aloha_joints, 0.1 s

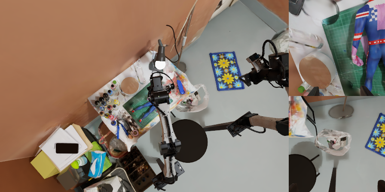R joints -14 76 98 -84 -7 -12, 270 -355 315, 47 1 -88, 0 -100 -1, 94. L joints -22 132 136 -73 -1 77, 488 114 181, 35 -13 -93, -92 13 -37, 46. Camera 283 312 1185, 21 -13 -97, -53 -85 0
[-0.386, 2.298, 2.382, -1.268, -0.010, 1.339, 0.49, -0.243, 1.333, 1.706, -1.473, -0.126, -0.211, 1.00]

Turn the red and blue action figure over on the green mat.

[-0.408, 2.344, 2.433, -1.272, -0.021, 1.394, 0.49, -0.243, 1.333, 1.706, -1.473, -0.126, -0.211, 1.00]
